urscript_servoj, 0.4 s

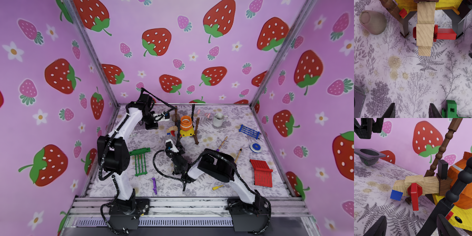R joints 64 132 58 74 53 -21, 339 82 100, 98 18 0, 17 -92 35, 57. L joints -11 106 98 -62 12 68, 411 187 173, 27 -28 -92, -96 -18 -22, 38. Camera -124 55 882, 64 0 -77, 0 -100 -1
servoj([1.1160, 2.3066, 1.0082, 1.2977, 0.9262, -0.3618]) # right
rq_move(100) # right
servoj([-0.1888, 1.8577, 1.7024, -1.0765, 0.2131, 1.1887]) # left
rq_move(153) # left

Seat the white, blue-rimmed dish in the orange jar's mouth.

servoj([1.2407, 2.1547, 0.8524, 1.2335, 1.0599, -0.3560]) # right
rq_move(0) # right
rq_move(152) # left
